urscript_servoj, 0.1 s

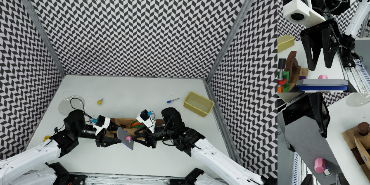R joints 37 57 37 -13 -46 0, 158 -34 206, 3 92 -39, 89 -21 -41, 33. L joints -34 57 24 23 57 8, 154 35 224, -2 -100 -10, -100 2 2, 52. Camera -110 -51 817, 65 2 -76, 4 -100 1
servoj([0.6416, 0.9957, 0.6505, -0.2302, -0.7993, 0.0079]) # right
rq_move(166) # right
servoj([-0.5877, 0.9917, 0.4123, 0.3967, 0.9979, 0.1468]) # left
rq_move(115) # left

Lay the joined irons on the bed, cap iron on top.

servoj([0.6059, 0.9787, 0.6682, -0.3163, -0.8466, -0.0259]) # right
rq_move(164) # right
rq_move(226) # left
